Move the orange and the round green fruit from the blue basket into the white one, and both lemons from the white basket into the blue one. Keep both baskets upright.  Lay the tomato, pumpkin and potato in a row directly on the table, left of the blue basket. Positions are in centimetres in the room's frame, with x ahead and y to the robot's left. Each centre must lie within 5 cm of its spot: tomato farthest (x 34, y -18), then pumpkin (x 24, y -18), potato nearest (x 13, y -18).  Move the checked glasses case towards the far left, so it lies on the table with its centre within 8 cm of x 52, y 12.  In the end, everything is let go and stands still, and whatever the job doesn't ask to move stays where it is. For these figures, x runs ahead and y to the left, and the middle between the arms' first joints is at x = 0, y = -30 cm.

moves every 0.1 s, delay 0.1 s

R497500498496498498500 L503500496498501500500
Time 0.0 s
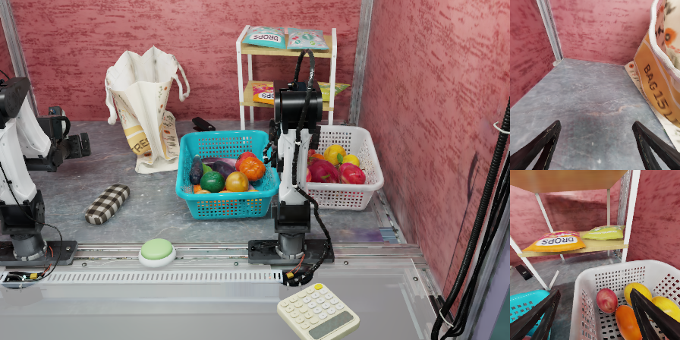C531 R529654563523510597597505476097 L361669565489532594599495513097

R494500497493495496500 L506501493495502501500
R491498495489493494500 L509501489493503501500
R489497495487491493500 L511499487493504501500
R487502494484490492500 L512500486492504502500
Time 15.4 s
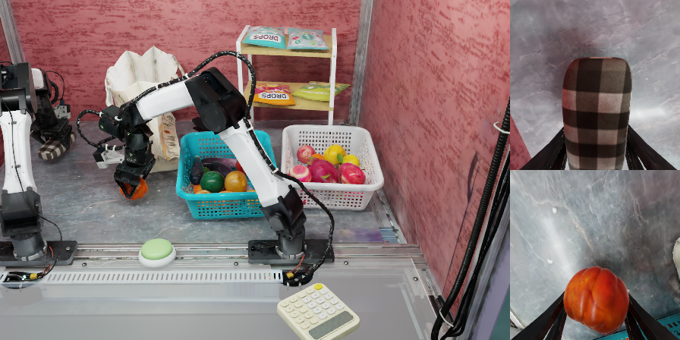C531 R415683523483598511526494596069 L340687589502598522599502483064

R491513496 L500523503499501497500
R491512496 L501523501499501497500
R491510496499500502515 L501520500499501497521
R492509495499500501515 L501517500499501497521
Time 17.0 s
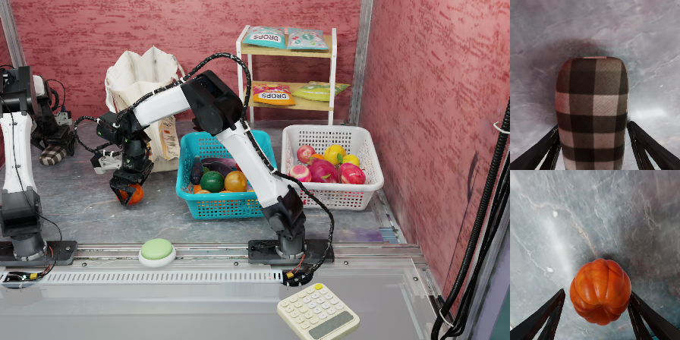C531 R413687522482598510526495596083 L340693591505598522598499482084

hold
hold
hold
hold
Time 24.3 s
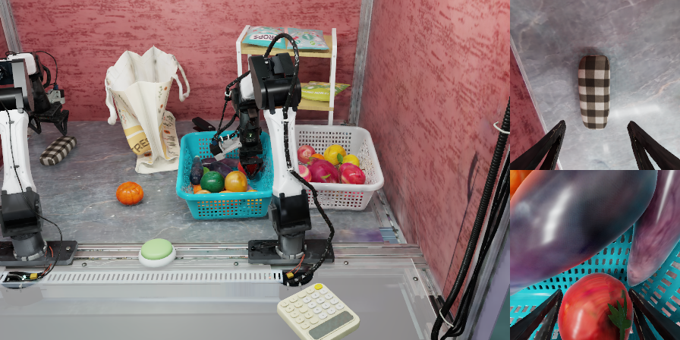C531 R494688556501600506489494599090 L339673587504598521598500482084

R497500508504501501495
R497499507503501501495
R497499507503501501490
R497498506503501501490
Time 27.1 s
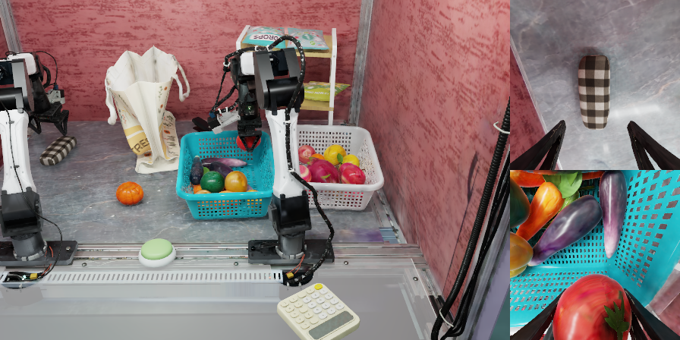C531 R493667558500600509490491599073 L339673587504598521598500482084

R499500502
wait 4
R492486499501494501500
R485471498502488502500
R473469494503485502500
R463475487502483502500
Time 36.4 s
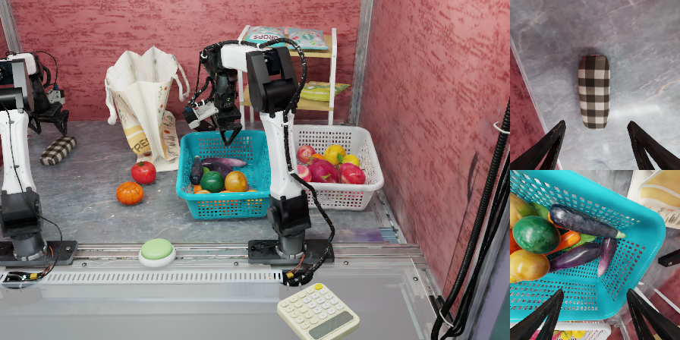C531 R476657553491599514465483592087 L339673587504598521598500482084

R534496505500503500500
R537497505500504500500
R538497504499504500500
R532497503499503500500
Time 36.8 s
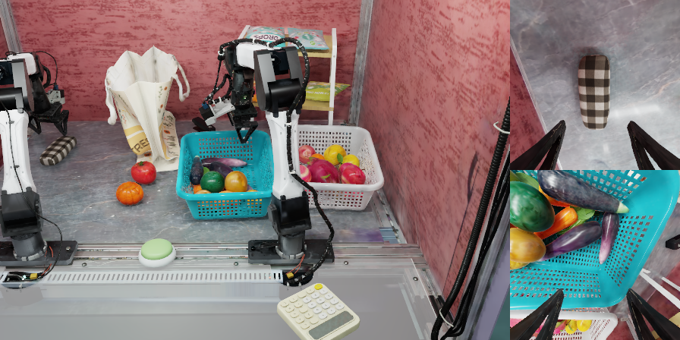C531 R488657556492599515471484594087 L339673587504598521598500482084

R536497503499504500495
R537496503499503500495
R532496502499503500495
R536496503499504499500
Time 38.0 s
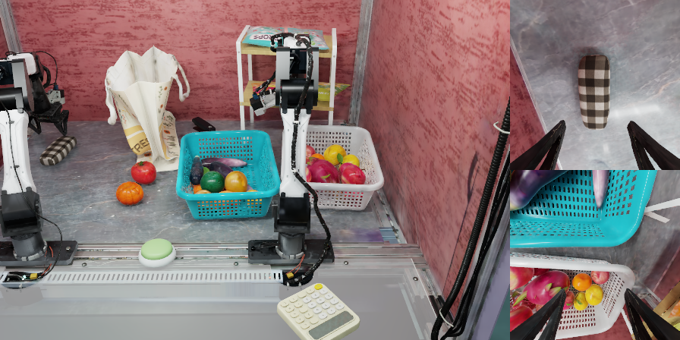C531 R524656564496599516490484598081 L339673587504598521598500482084

R540504506496504500500
R541505505495505500500
R540504504495505500500
R541505505495505500500
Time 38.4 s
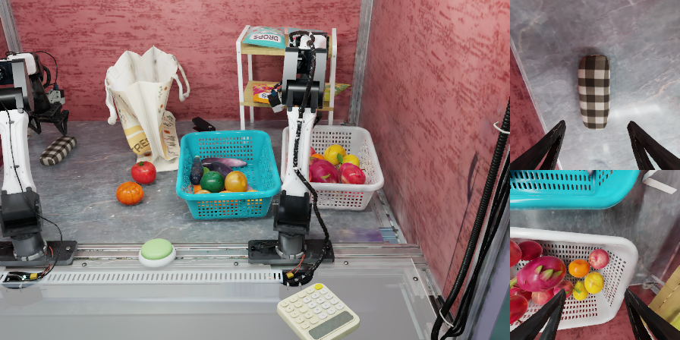C531 R537655567498599515497485599081 L339673587504598521598500482084

R538507503495504500500
R533508502495503500500
R524508499495502501500
R518510498495502501500
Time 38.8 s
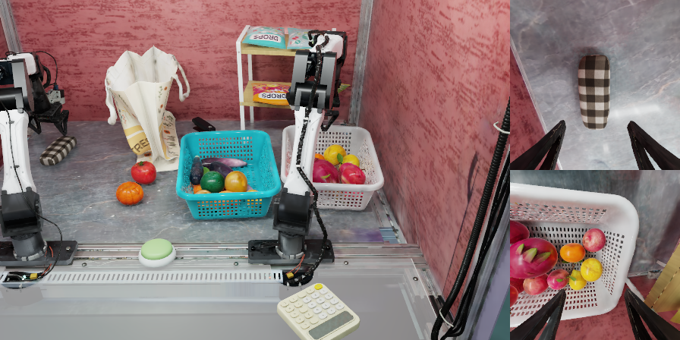C531 R550656570499599515504485599081 L339673587504598521598500482084

R514512497495502500500
R512514498496503500500
R511514498496503500500
R511513499497503500500
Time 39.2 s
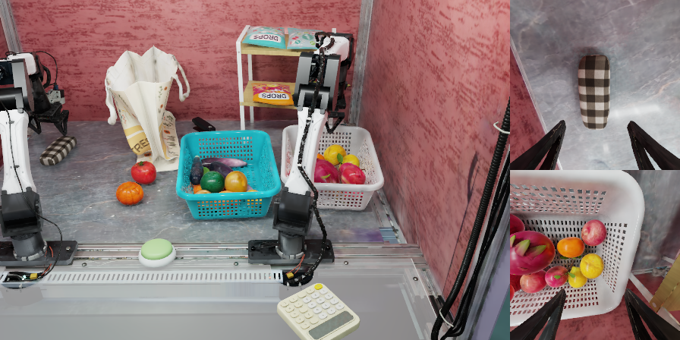C531 R554658570499599513506487599081 L339673587504598521598500482084

R511513500497503500500
R512514501497503500500
R512514501497503499500
R511514502497503499500
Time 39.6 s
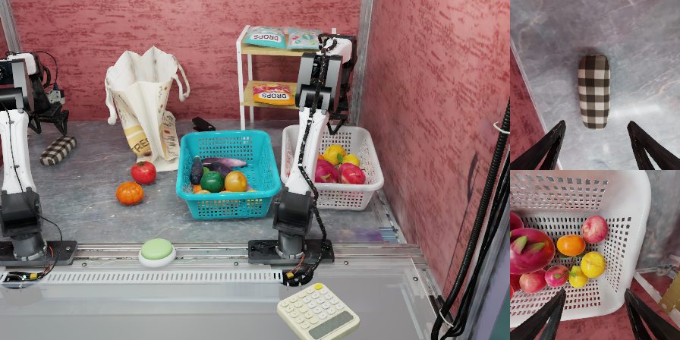C531 R556659570498599512508488599081 L339673587504598521598500482084

R509512501497503499500
R507510501498502499500
R506506501
R505505500
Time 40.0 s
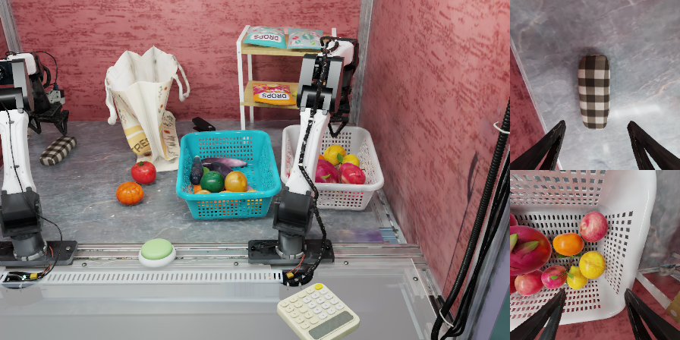C531 R557661571498599512509489599081 L339673587504598521598500482084

R505505499498502499500
R505505499498502499500
R505505499
R504504499
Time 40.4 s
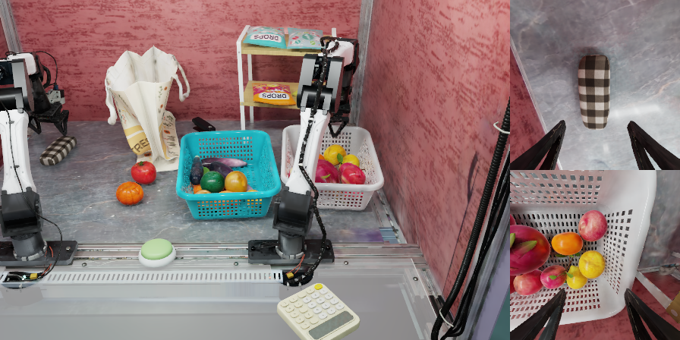C531 R558662571499599511510489599081 L339673587504598521598500482084

R502502499
hold
hold
hold
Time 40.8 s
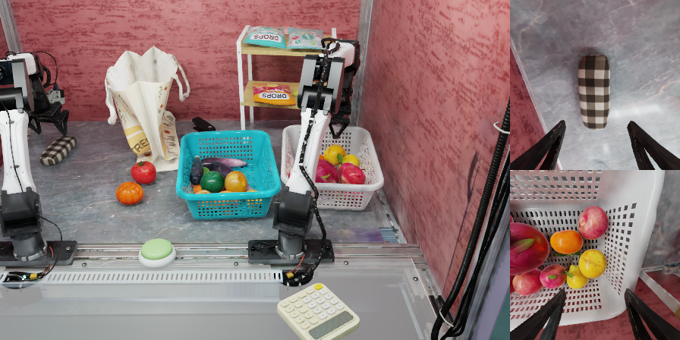C531 R559663571500599510511490599081 L339673587504598521598500482084

R502514499500500500495
R504529498499500500495
R505532497499500500493
R505534500501499500495
R505536504503499499500
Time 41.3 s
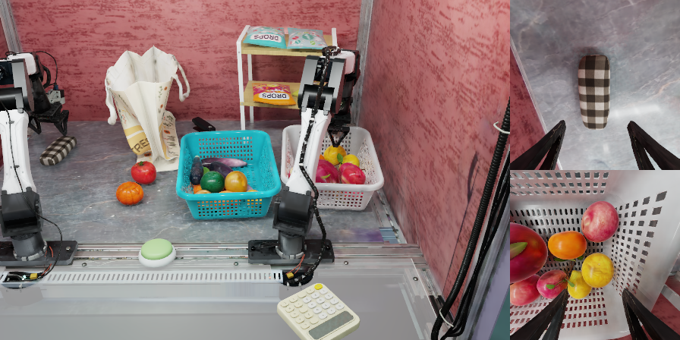C531 R559671569499600507511493599073 L339673587504598521598500482084

R503529504503499499500
R502528505503499499500
R502528507504499499500
R501530504
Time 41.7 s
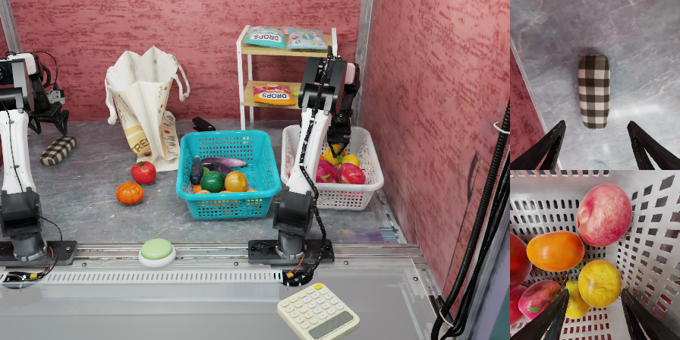C531 R560680569499600508512492599072 L339673587504598521598500482084

R500530502
R500523502
R499517502
R499510502
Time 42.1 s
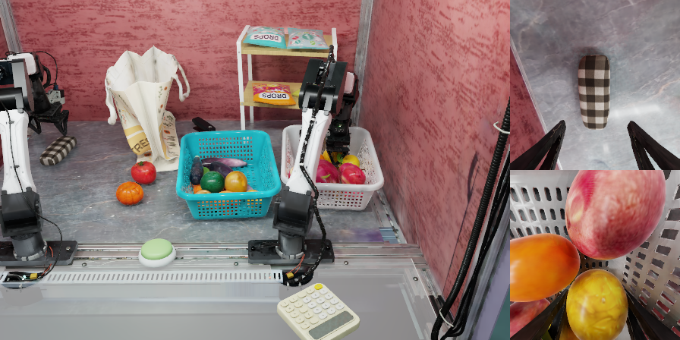C531 R560687570500600509512491599072 L339673587504598521598500482084

R498507500
R498507499500498501495
R498507499500498501495
R498506499500498501490
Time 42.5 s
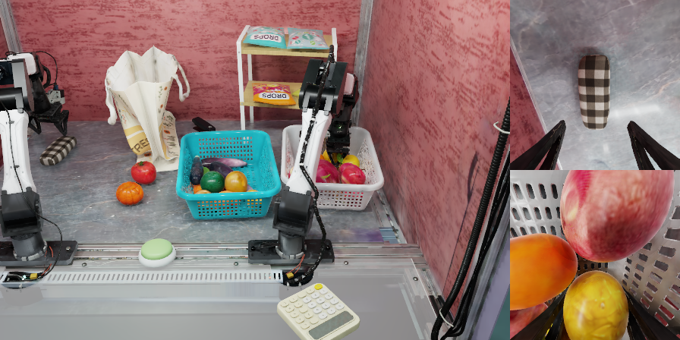C531 R560688570500600510512490599069 L339673587504598521598500482084

R498506499500499501490
R497506498499499501490
R497506497499499501490
R497506497499499501490
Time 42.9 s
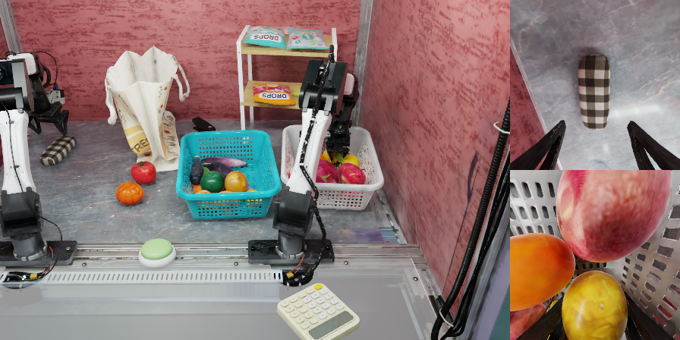C531 R561688570500599510512490599063 L339673587504598521598500482084

R497506497499499501495
R497506497499499501495
R497496497498499501495
R497486497498499501505
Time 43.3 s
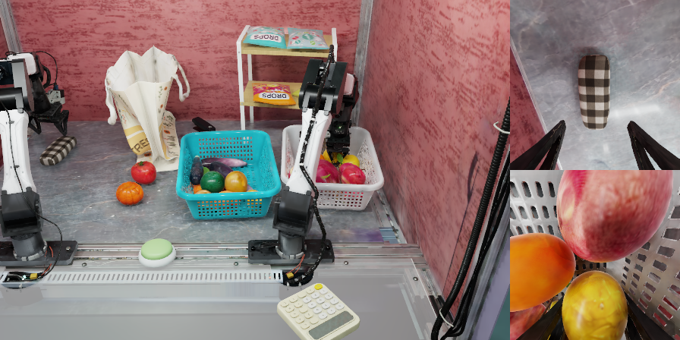C531 R561688570500599511511489599063 L339673587504598521598500482084

R497468498
R498450499
R499439500
R497437496
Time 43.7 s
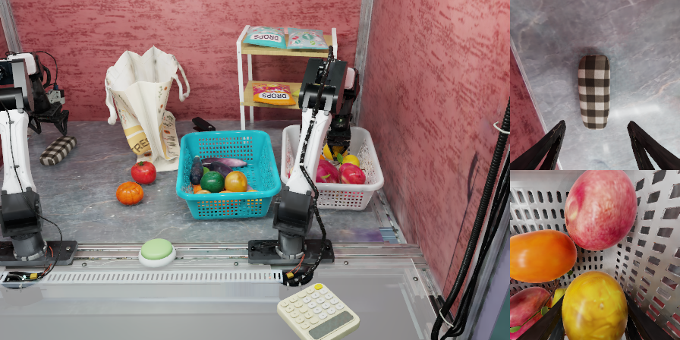C531 R561681572500599511511489599063 L339673587504598521598500482084

R496455491
R495473489497500502500
R495486488497500502500
R497488492
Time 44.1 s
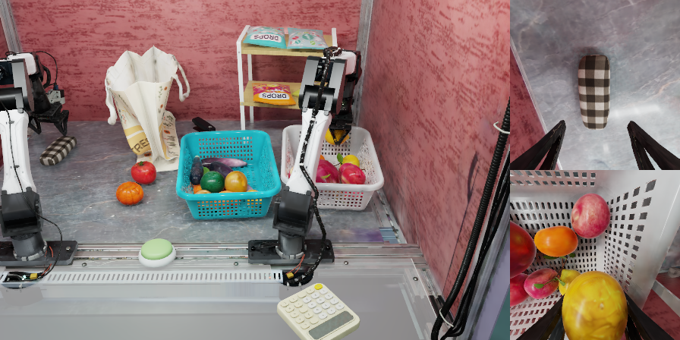C531 R561670572500599510510490599063 L339673587504598521598500482084

R498488496
R499488497
R499488499
R500489501
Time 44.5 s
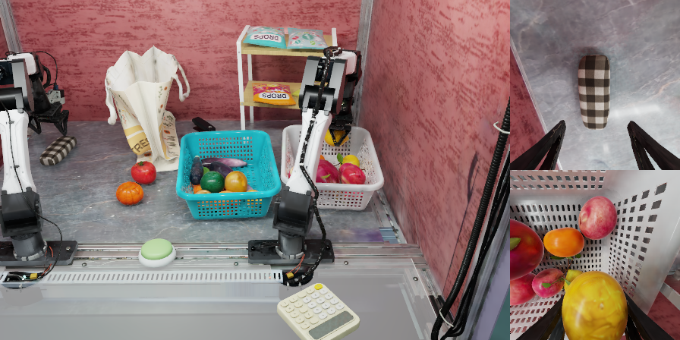C531 R560670570499600507510493599063 L339673587504598521598500482084

R500490502
R500492501
R500493501
R500495501
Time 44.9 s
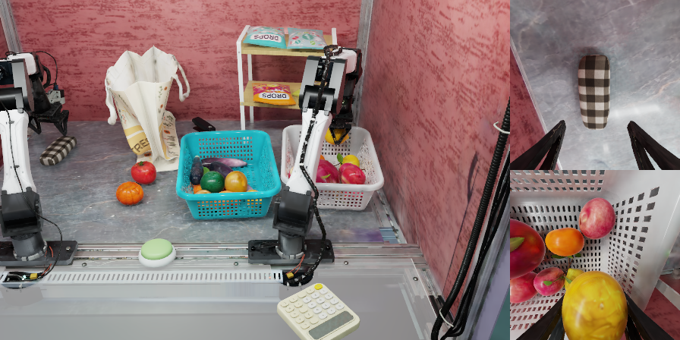C531 R560668570499600508510492599063 L339673587504598521598500482084

R500497500
hold
hold
hold
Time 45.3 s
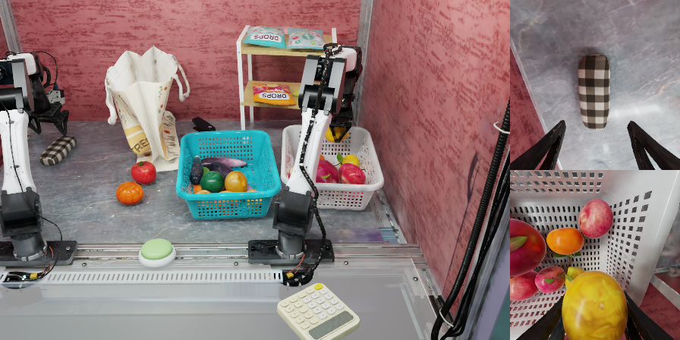C531 R560667570499600510510491599063 L339673587504598521598500482084

hold
hold
hold
hold
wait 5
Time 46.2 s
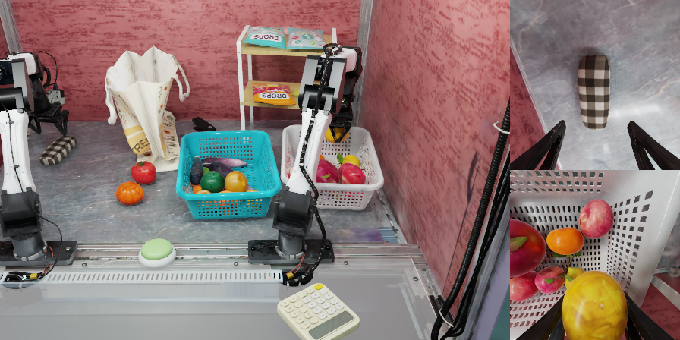C531 R560667570499600509510491599063 L339673587504598521598500482084

hold
R499487500
R499474500499498499500
R485461498499497499500
R470460494497495499500
R457479485493495501500
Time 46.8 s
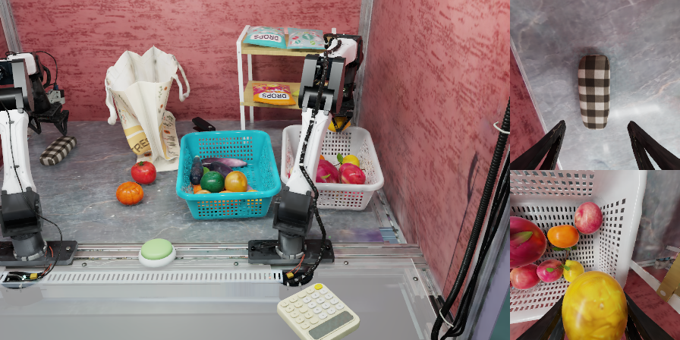C531 R560658572501599514509486599063 L339673587504598521598500482084

R449487484492495501500
R447490486494497500500
R443492490496496499500
R442496492496496499500
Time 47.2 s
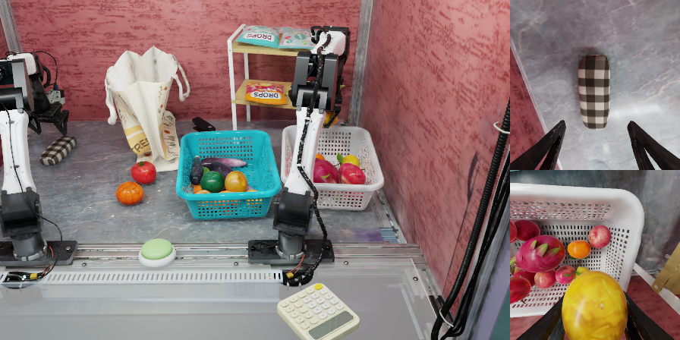C531 R548653567499600508505492599063 L339673587504598521598500482084

R447499494496497499500
R452501494496499498500
R460502491496501498500
R467502490496502498500
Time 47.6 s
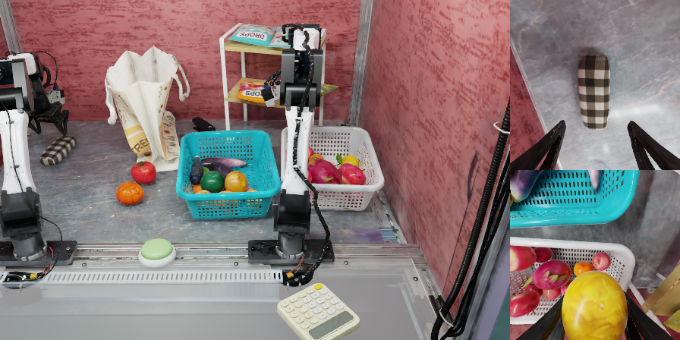C531 R529652566498600506498494600063 L339673587504598521598500482084

R464500491497501498500
R460500492497500498500
R464501492497501498500
R463503491497501498500
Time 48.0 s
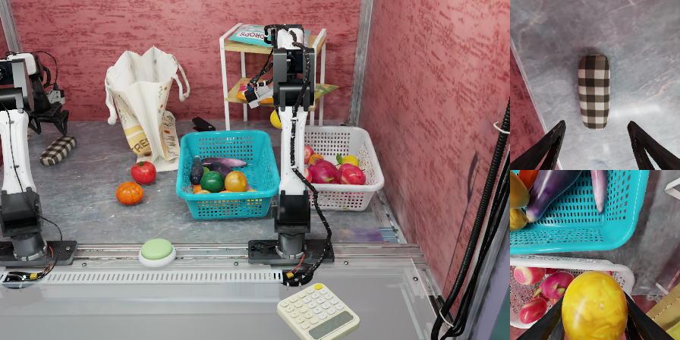C531 R517652564498600504496496600063 L339673587504598521598500482084

R463505489496501497500
R467505490497501497500
R466511491497500497500
R467518491497500498500
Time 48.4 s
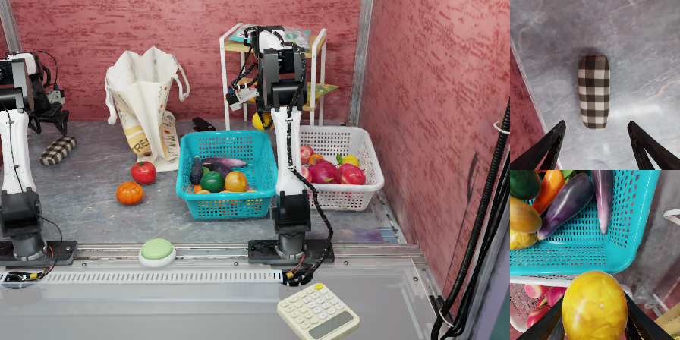C531 R505653562498600502493498600063 L339673587504598521598500482084

R468521494498500498500
R473529497
R479535500
R486535502501503498500
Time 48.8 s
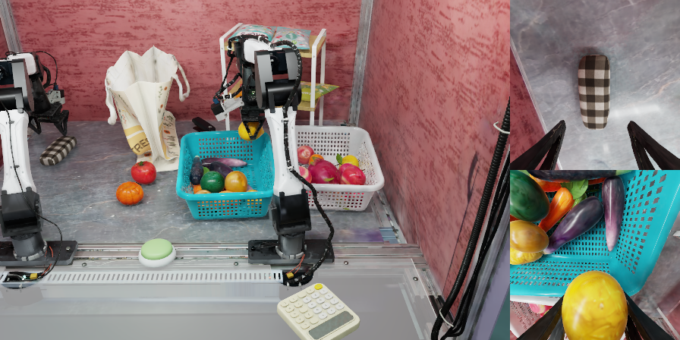C531 R495661558499600498491502600063 L339673587504598521598500482084

R492536506503503499500
R494536509504502499500
R497538507503501499500
R496525508503501499500
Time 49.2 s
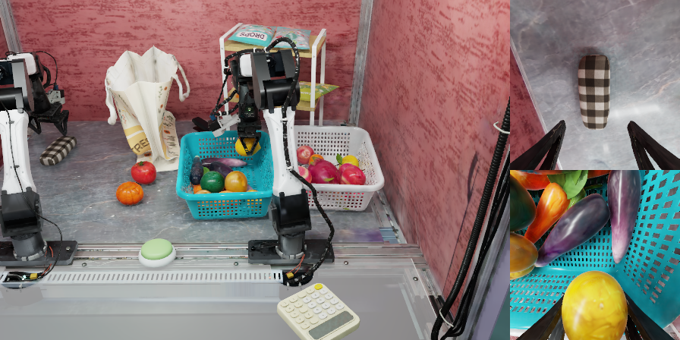C531 R493672557499600497492503600063 L339673587504598521598500482084

R496522508503501499500
R496522507
R497525503
R497524502
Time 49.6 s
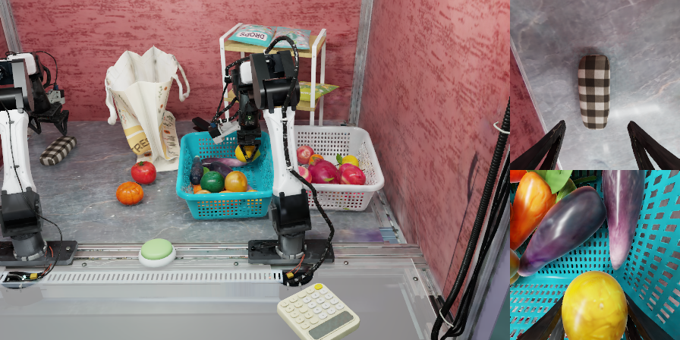C531 R493678558499600500493500600063 L339673587504598521598500482084

R497522502
R497521501
R497522500498500498500
R498523499497500498500
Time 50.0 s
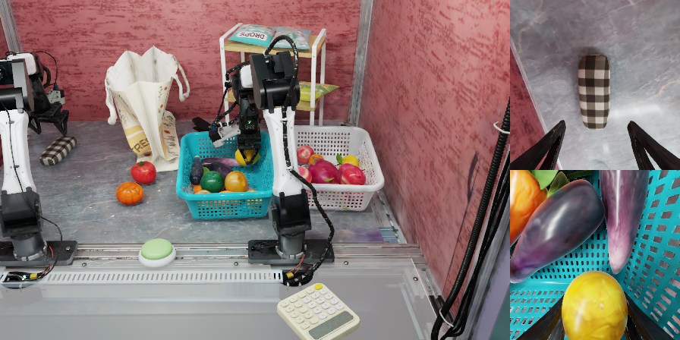C531 R493680559498600502493498600063 L339673587504598521598500482084

R498524499497500498500
R498522498496500497500
R498519498496500498514
R498516498497500498510
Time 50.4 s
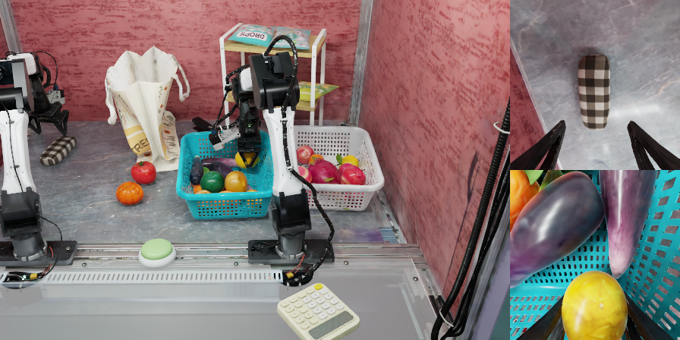C531 R493683559498600502493498600065 L339673587504598521598500482084

R498514498497500498506
R498514497497500498500
R498514497496500497500
R499512497497500498500
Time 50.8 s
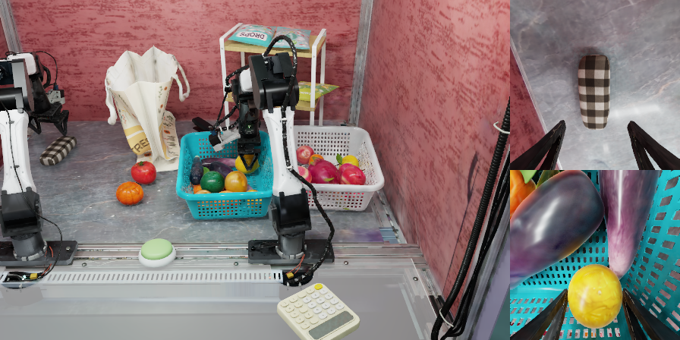C531 R493684560498600502493498600073 L339673587504598521598500482084

R500508498498500498500
R501502500
hold
hold
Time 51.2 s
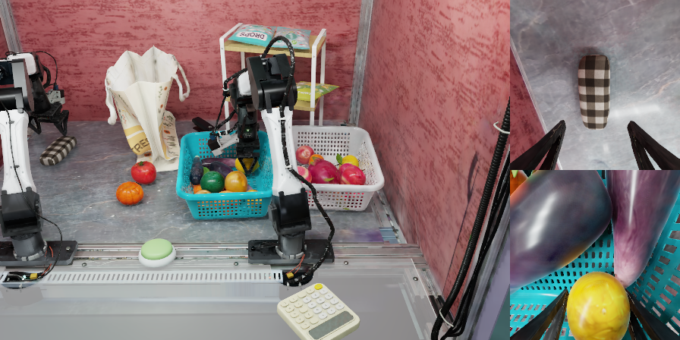C531 R492687559500600499493501600073 L339673587504598521598500482084

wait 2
R500483500
R499466500
R499453500500504500500
R499447499501508500500
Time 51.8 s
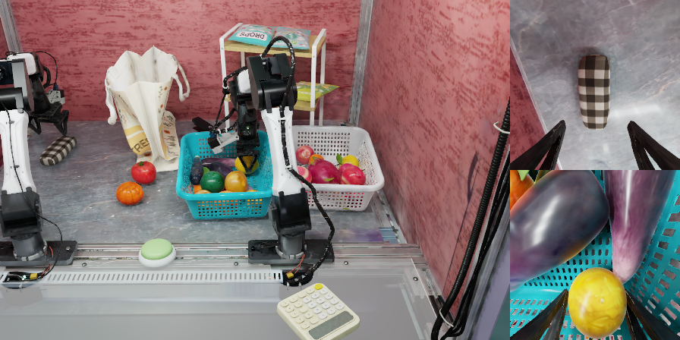C531 R492684560500600499493501600073 L339673587504598521598500482084

R499452491501515500500
R499456486502520500500
R496460482502524500500
R493463483504526500500
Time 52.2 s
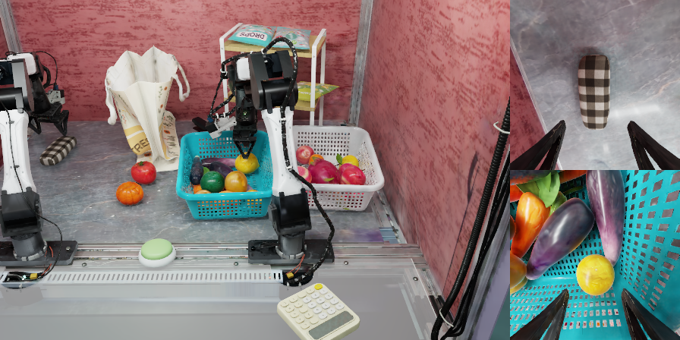C531 R491673559501600500506500600073 L339673587504598521598500482084

R490466481504528500500
R488469479505528500500
R487474473505529500500
R486479469504530500500
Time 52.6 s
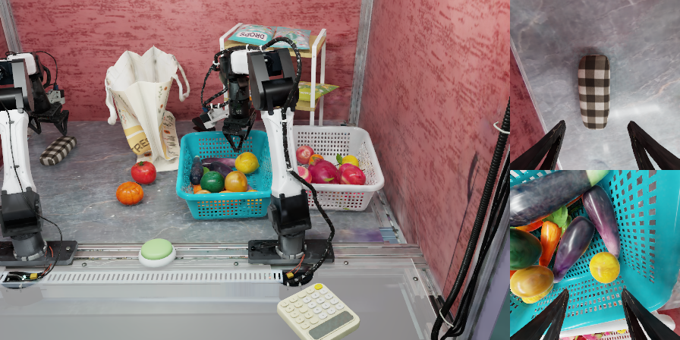C531 R487665554502600503530496595073 L339673587504598521598500482084

R483484465504530500500
R481486464504530500500
R481489463505530500500
R481490465505531500500
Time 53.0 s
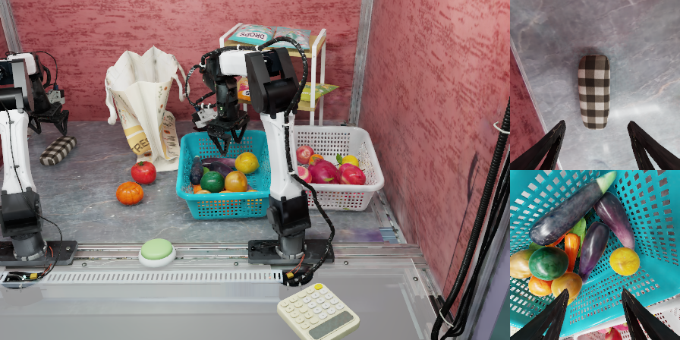C531 R480663542505600505552494585073 L339673587504598521598500482084

R482492468506530500500
R485493472506528501500
R489494477505524501500
R492495483505522501500
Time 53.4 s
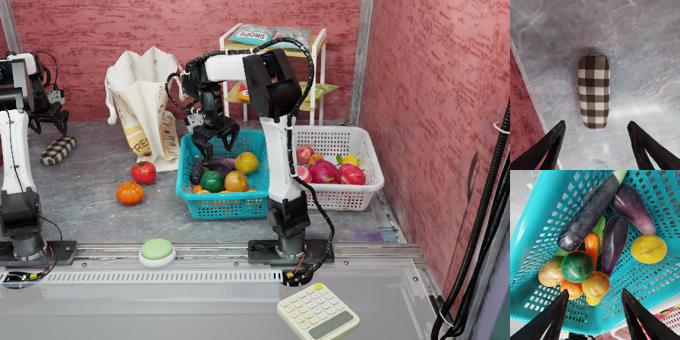C531 R472663531508600506571491570073 L339673587504598521598500482084

R493496487505520501500
R495498489505518501500
R496497491505515501500
R497495496505512502500
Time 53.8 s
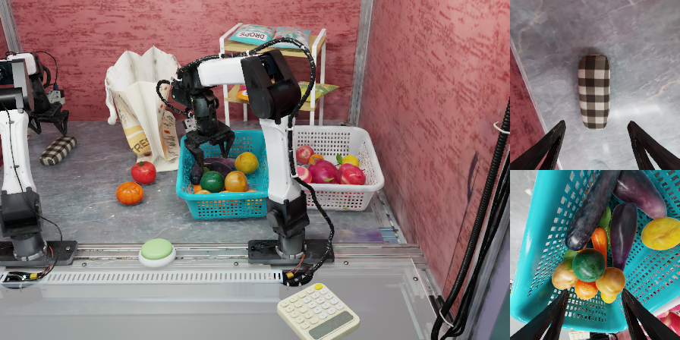C531 R470664526510599506581488557073 L339673587504598521598500482084

R498495498505512502500
R499497499505512502500
R499499499505513502500
R498500499506513502500
